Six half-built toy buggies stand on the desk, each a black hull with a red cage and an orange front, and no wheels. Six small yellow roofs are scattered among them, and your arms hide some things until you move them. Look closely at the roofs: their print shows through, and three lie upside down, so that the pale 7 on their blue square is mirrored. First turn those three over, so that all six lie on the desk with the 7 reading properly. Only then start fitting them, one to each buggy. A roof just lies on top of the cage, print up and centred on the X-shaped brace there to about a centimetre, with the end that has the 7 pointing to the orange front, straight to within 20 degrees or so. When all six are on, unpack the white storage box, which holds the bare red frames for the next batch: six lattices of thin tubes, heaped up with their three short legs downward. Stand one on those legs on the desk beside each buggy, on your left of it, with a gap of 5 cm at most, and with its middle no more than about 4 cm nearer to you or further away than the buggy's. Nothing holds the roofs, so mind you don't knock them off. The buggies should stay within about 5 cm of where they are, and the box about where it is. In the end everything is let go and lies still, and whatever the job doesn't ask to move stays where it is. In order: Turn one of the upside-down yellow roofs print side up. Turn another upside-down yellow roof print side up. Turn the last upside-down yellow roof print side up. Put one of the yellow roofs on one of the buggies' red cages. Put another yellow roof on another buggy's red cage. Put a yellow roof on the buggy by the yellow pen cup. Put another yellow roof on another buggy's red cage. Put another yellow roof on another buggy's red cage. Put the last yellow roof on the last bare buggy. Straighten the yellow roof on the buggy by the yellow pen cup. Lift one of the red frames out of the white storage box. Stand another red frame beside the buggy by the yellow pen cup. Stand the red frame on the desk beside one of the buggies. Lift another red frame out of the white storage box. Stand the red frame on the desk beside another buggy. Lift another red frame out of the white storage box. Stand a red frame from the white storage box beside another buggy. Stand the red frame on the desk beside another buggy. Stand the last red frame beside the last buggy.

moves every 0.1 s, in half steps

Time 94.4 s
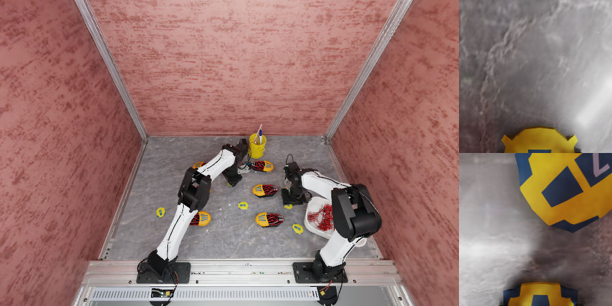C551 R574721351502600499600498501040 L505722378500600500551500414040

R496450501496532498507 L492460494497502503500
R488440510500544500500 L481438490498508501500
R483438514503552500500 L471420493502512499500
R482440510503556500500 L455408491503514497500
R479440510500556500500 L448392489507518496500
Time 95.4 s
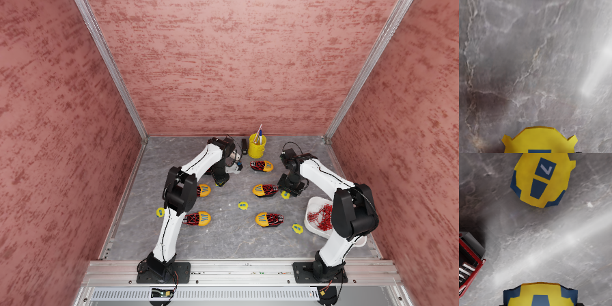C551 R568705357501600498584498446040 L488707368497600492539494408040

R463468515497558500500 L417436486513522494500
R460470515497558500500 L417440489516522494500
R459470516499560498500 L417444489516522494500
R459474519499560498500 L418446490518522493500
R460476518499560498500 L418448490518522493500
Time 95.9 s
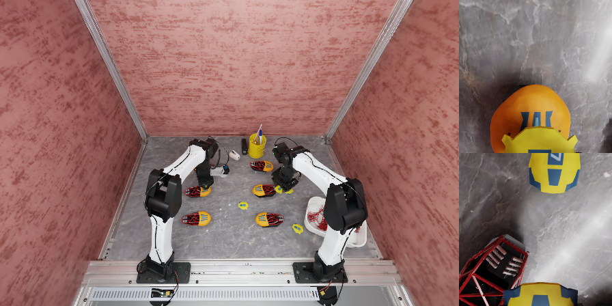C551 R561701362501600497562498421040 L471704363497600491530493405040

R463478518499556498500 L423450489516522494500
R468480514499552498500 L431452493517522496500
R472480510499544498500 L444454495517520496500
R471482509499542498500 L466460500516516497500
R471482509499540498500 L481462506516510497500
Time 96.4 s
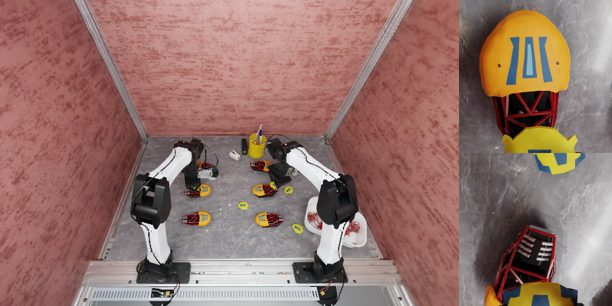C551 R556699365500600497540497408040 L461702359498600493522493403040

R471484509499538498500 L491464508514508498500
R480486504499528498500 L491464508514504498500
R483488501499524498500 L492464506514504498500
R484488500499522498500 L491464508514502498500
R480486504499522498500 L491468505512502498500
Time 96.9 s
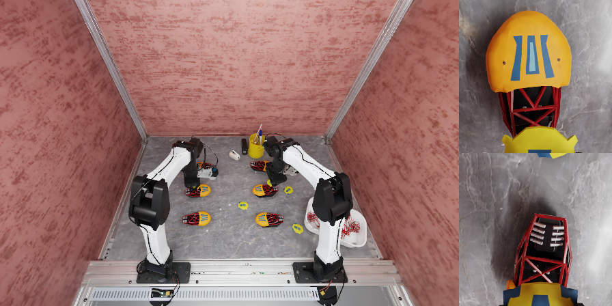C551 R552698368500600497522497402040 L461699360499600497519497402040

R478486505499522498500 L491478505507500499500
R478486505499524498500 L494492502
R484488500497518497500
R490490495497512497500
R494490492499506498500
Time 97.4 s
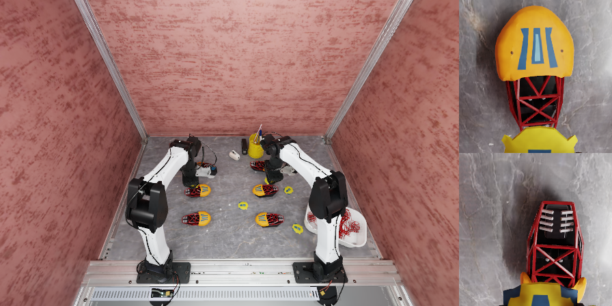C551 R550698369499600497512497401040 L460697360500600499519499402040

R495492491
R494492492
R494492492
R495492494
R497492497
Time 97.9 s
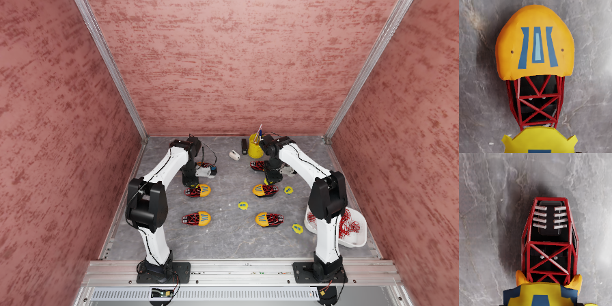C551 R549698368500600496511496401040 L460697360500600499519499402040

R500492500
R501494502
R501494502
R500496503
R500496503
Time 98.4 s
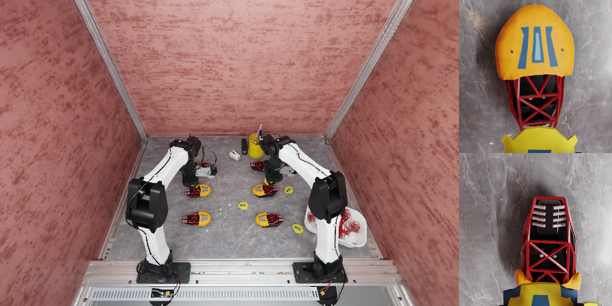C551 R549697368500600496510496401040 L460697360500600499519499402040

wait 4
R503516495 L496522498500498500500
R505530490500496500500 L493536498500496500500
R508540488 L492548496
R505528493 L492540496500494500500
R501518502505496503500 L494534502
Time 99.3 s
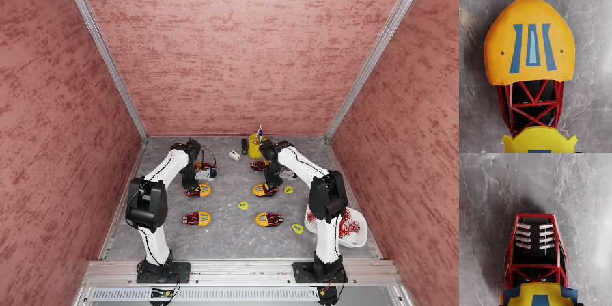C551 R551703366502600493510493401040 L459702360499600498520498402040

R500514506508496504500 L498532504
R498514504507496502500 L498532501
R500516503505496503500 L497532500
R498514504505496503500 L497532500
R498516501504496502500 L497532500
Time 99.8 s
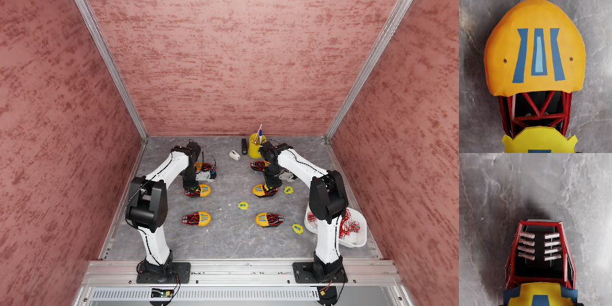C551 R551706366501600494511494401040 L459705360500600499520499402040

R498516501 L496532498
R500512500 L497526500
R500508500 L497520497
L497516497
L496516495
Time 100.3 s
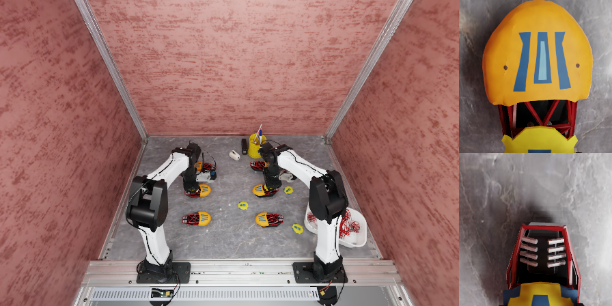C551 R551708366501600495511495401040 L459707360500600500521500402040

L498514494
L498514494
L499510496
L499506498
hold
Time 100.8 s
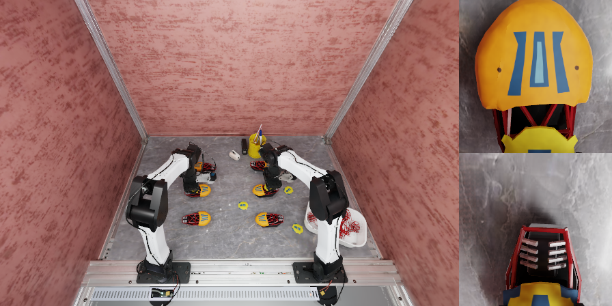C551 R551709366501600496512496401040 L458709360500600499521499402040

hold
hold
hold
hold
R500498500500500500519 L500500500498500501518
R500498500500500500519 L500500500498500501518
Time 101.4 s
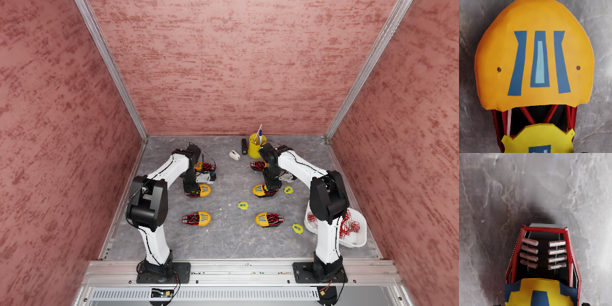C551 R551708366501600496513496401047 L458709360500600499522499402046

R500500500500500500511 L500500500500500500511
hold
L500496500
L500496500
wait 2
R500478497 L500482500
R502456496 L503466500
R512436477502488493500 L523454496
R520424462506478485500 L543444495503504500500
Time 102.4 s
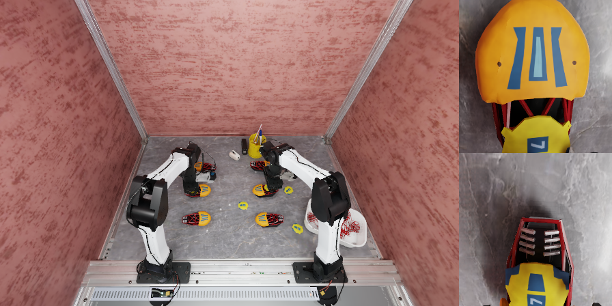C551 R551703365502600498515498401058 L459707360499600498522498403057

R522436455504476483500 L545450491
R530452443503472479500 L562462484502506499500
R543474430502470475500 L571472479500506500500
R544488431499474474500 L570478483
R543486433503472476500 L578482484503506500500
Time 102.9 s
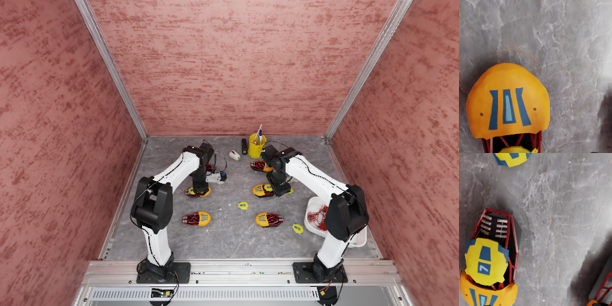C551 R556693353512599505533500406058 L471703357499600498517498401057

R544486437508470475500 L581490484502504499500
R540494442506472476500 L572496486
R539496444509470477505 L578502487500504500506
R540502445512470477505 L582504486500504500506
R537506448510472478500 L573502488
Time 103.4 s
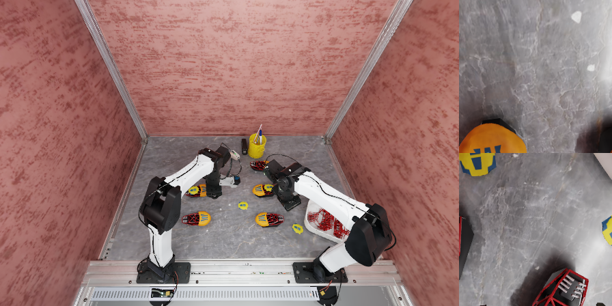C551 R562692340522597512549499413063 L485702354499600499513499401062

R535512452512472480500 L579500485500504500500
R534520453514470480500 L579500485500504500500
R532524457513474481500 L575502489
R530528459514474480500 L576504485500504500500
R527530467517474480500 L574504482
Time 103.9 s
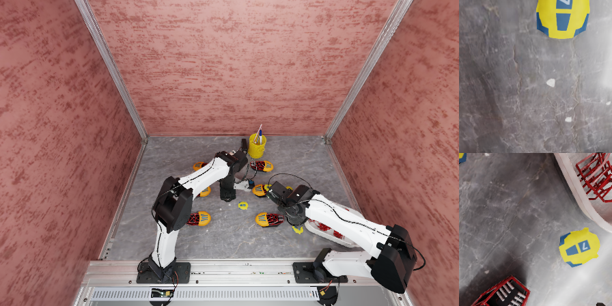C551 R569695328528593524566499425063 L500703351499600499508499400063

R524536467516476481500 L571502485500504500500
R516522484512486487500 L551500489
R512518492514490491500 L539500490
R510518494514492491500 L535500492498500501500
R514522488511490491500 L538502492
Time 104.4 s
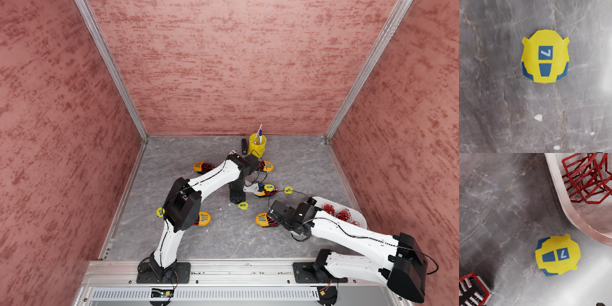C551 R572701320532588535577497436063 L511704348499600500506500400063

R511516491509494492500 L535502494498502501500
R507512496510496494500 L531502490
R506512498509498495500 L526502491
R507512496508498494500 L525502492500502500500
R509512495508500494500 L525502492
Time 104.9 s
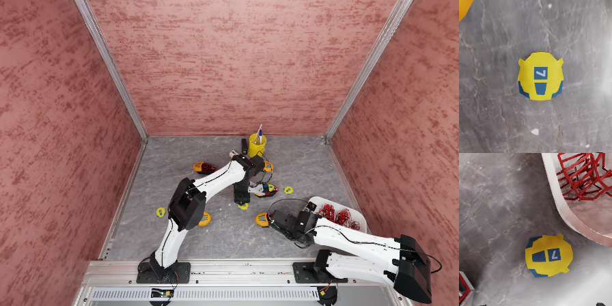C551 R574703318532586539581497441063 L515704348499600499505499400063

R509512495506498495500 L528502492500504500500
R507508499507500496500 L522500495
R505504503506502498500 L516502497
R501500504506504498500 L510502497
R502502506503504497500 L509502498
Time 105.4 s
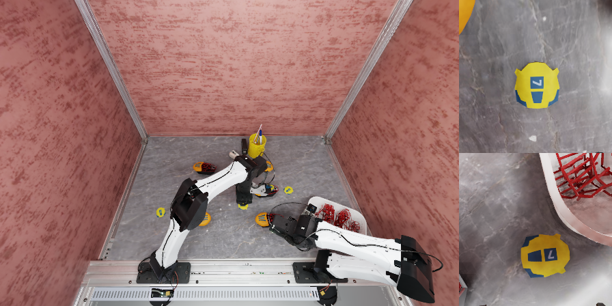C551 R574704317531585542582498443063 L517704347499600499504499400063

R504502505 L509500498
R504502505 L510500499
R504502505 L509500498
R504502502 L506502498
hold
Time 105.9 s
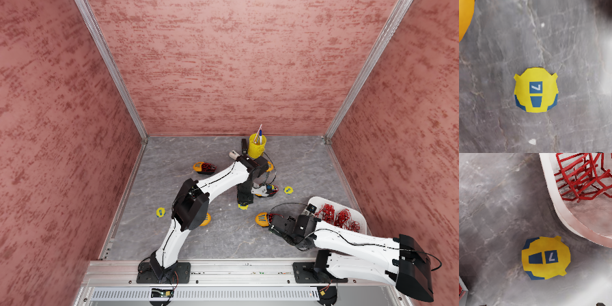C551 R574704317533584543582498442063 L518704347499600499503499400063

hold
hold
hold
R508522504 L501526502
R515540506 L503546503500498500500
R518550509 L504562502
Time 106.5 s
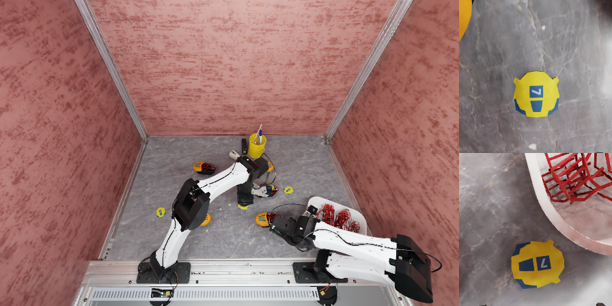C551 R576707317534584542580496441063 L518706347499600499504499400063

R506534510501498502500 L503558500
R496526517 L505550503
R496520519503496503500 L507540505
R499522517 L505536503503498497500
R499518517 L503536500
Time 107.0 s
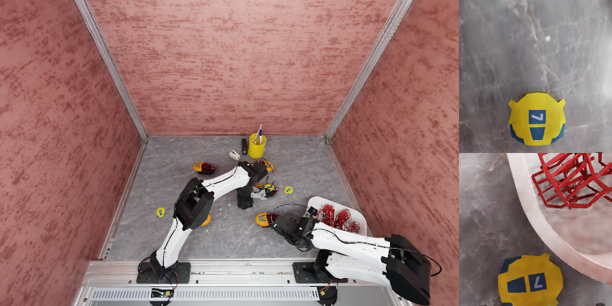C551 R579714319535584541579496439063 L518715347499600499505499400063

R494516515501494502500 L500534500
R496514514 L500532500
R498514513 L500530500
R499512514 L500530500
R496510511 L499526498
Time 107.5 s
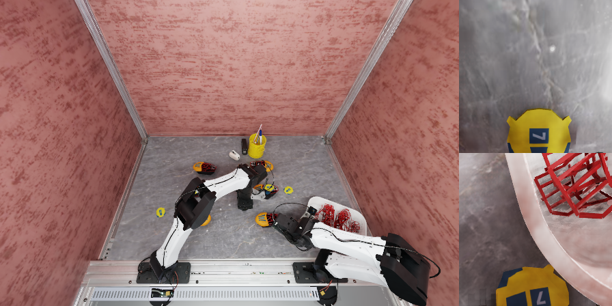C551 R580717320535584541579497439063 L519718347499600499505499400063

R495504510 L499520498
R494502505 L497516497
R495500504 L497512497
R497500503 L497512497
L496512495
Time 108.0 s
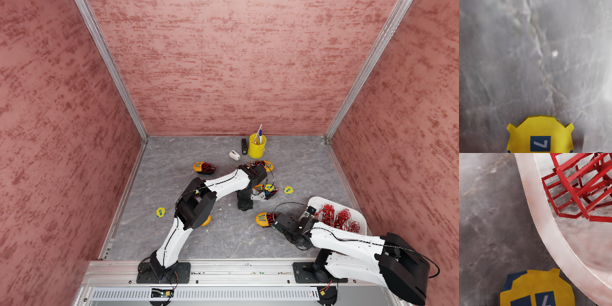C551 R580718321534584542580497440063 L519719347499600499505500400063

L497510497
L499506498
hold
hold
hold
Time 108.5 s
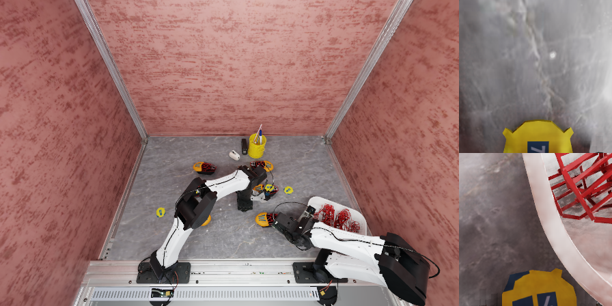C551 R580718321534584542581497441063 L519721347499600499505499400063

hold
R501506502 L497506500
R502514506 L497512500
R504518507 L497516500
R502520509 L500516503
R498518507 L501514504
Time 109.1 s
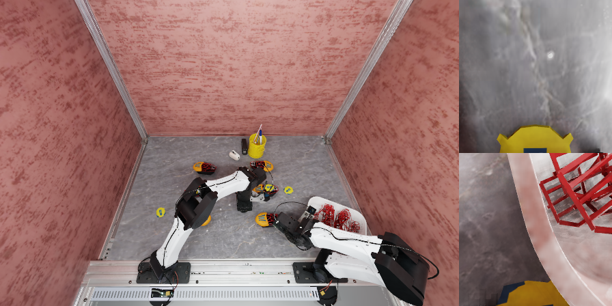C551 R581720322534584543580497441063 L518722346498600499505499400063

R498516507 L500514503
R500516500497498503495 L498514501498500501495
R500514494494500502495 L498514501498500501495
R501514489493498501494 L498514501498500501494
R500514487491500502494 L502514499497500500494
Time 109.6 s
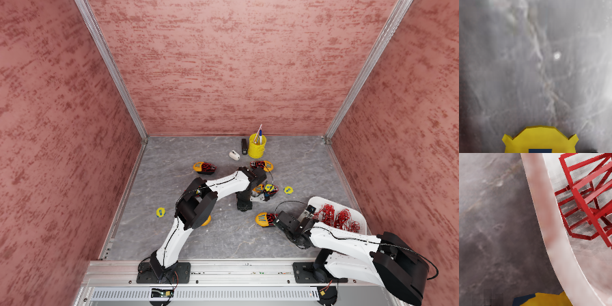C551 R581720324534582545581500441056 L518722347498600500505500400056

R500514487491500502494 L500514497497500500494
R500514487490500501494 L500514497497500500494
R500514487490500501494 L499514496497500500494
R500512487493500501494 L498514494496500501494
R500510487493500501500 L496514495496500501494
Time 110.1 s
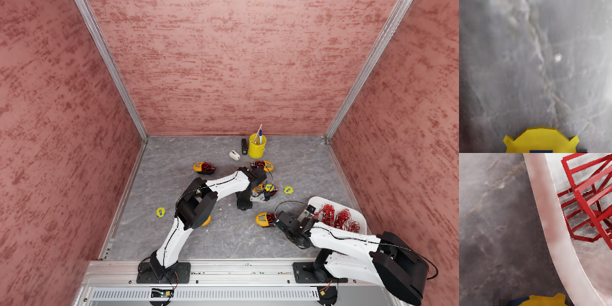C551 R581720325534582546581500441047 L519722347499600501505501400047

R501512486491500502500 L496514495496500501494
R502512487490500501500 L496514495496500501494
R501512486490500501500 L498514494496500501495
R501512486490500501500 L498514494
R501512486490500501500 L498514494
R501512486490500501500 L496514495
R493494477490500501495 L496502495496500501495
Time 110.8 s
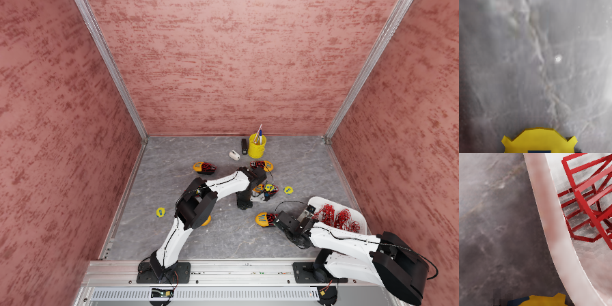C551 R581720325534582546581500441047 L519722347499600501505501400040

R487476466490500501495 L496490495496500501507
R479448463490498501495 L494476492
R471424469493498501507 L491462492
R469406485 L487450490
R471406506500500500500 L474440485
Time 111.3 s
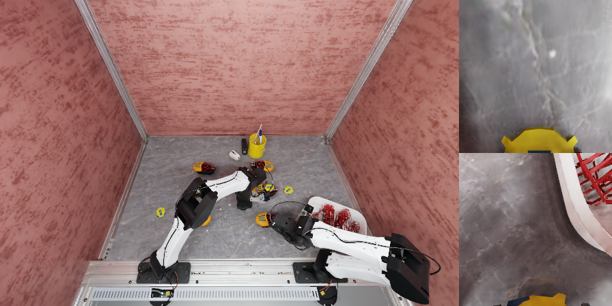C551 R574711320531585542583498444047 L518722346498600499505499400040

R477410522499498498500 L465428483499498498500
R477412535499494498500 L456418482
R483432530499494496500 L465418490503498495500
R483438538499490496500 L465418493506498492500
R480440548499488496500 L461426491506500492500
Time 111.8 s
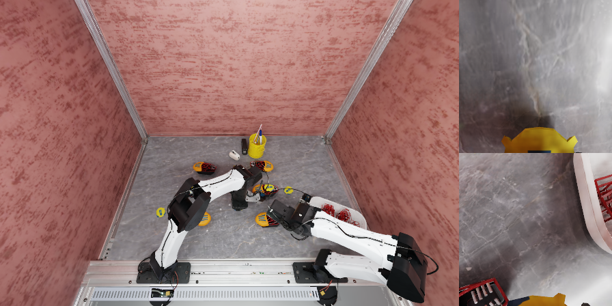C551 R570700325529586542584498445047 L512717343496600497507497400040

R472430563500488497500 L447430484505500493500
R471438553502488499500 L461434491506500492500
R470446557502486499500 L461434494506500492500
R471450561502486499500 L460438490506502492500
R464446575503486500500 L449440486505502493500
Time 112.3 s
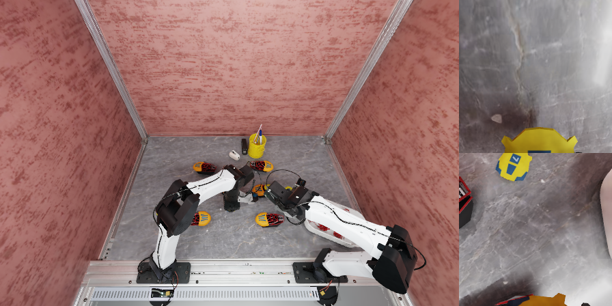C551 R565691337528587541586495450047 L502713340495600496508496400040

R466452562504486502500 L460442490506500492500
R463460568507486502500 L461442491506500492500
R461468575507486502500 L457446486508502494500
R454468591507486502500 L446446483508502494500
R458468577508488504500 L458448488508502494500
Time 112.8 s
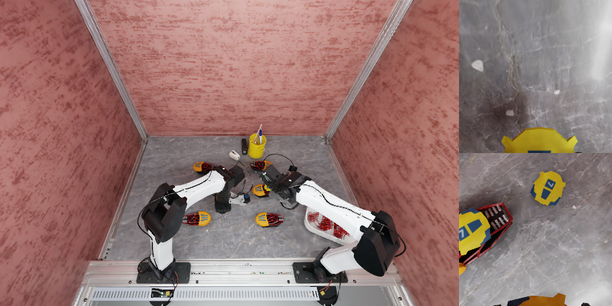C551 R560688349527588540590493456047 L493709336495600496510496401040

R457470579510488505500 L458448491509500492500
R455474580510486505500 L456452488508502494500
R449476595510486505500 L445456484506500495500
R458478580512488505500 L458456491508502494500
R456480582512488505500 L457456489508502494500
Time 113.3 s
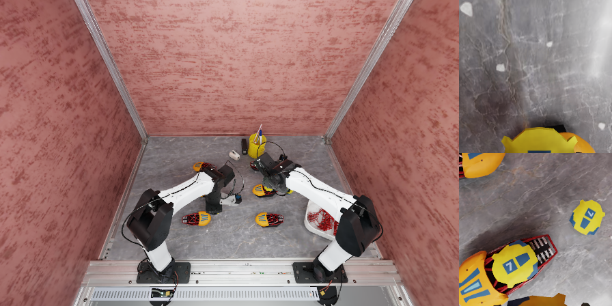C551 R554689362523588541592493462047 L485706334496600496511497401040

R455482583512488505500 L453458485506502495500
R448484599512488505500 L444458480506502495500
R456486582512490505500 L456458485506502495500
R458490580512490505500 L456458482506502495500
R458492583514488504500 L453460482506502495500
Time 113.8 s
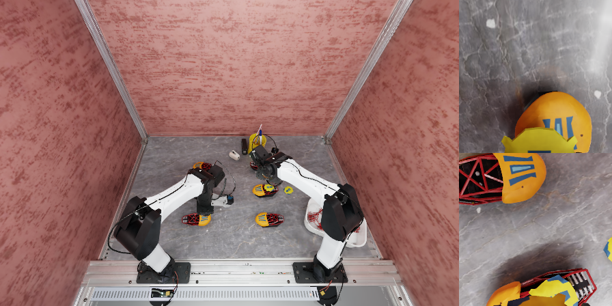C551 R547692374521588543595493468047 L476704331497600497512497401040

R452494595514488504500 L445462478505502496500
R459494582514490504500 L455462481505502496500
R463492571514492504500 L463464481505504496500
R466488562514492504500 L467468483505504496500
R466484562514492504500 L467470483505504496500
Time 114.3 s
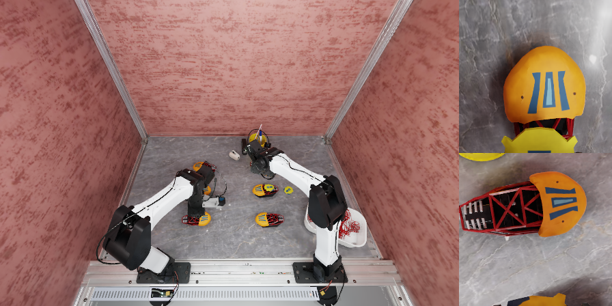C551 R542696385518587545596494474047 L468702328497600497513497401040

R469486560512494505500 L471470485506504495500
R473486552512496505500 L476470487506504495500
R476484546512496505500 L481470487505502496500
R478482542511496504500 L484472490505502496500
R478482542511498504500 L485472489505502496500
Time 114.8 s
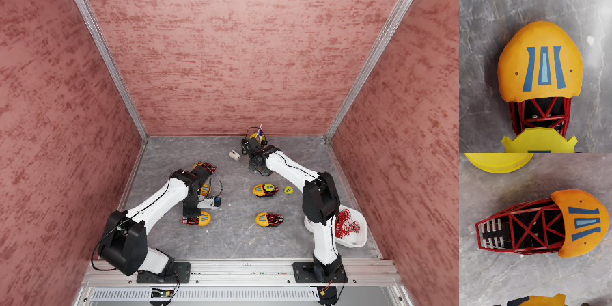C551 R539698391517587546597494477047 L465701327497600497513497401040

R480482541512498505500 L484472490505502496500
R481484537511498504500 L484472487506502498500
R483484533511498504500 L488474489506502498500
R483480530511500504500 L489474491505502496500
R484478527511500504500 L492474494505502496500
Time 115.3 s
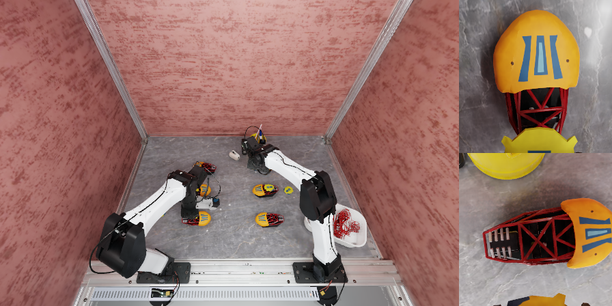C551 R538699393516587546597494478047 L463701327497600496513497401040

R485476526511500504500 L492476494507502496500
R487476524511500504500 L495476494507502496500
R488478523511500504500 L496476493507502496500
R490482519508500504500 L497478497505502496500
R493488514507500502500 L497486497
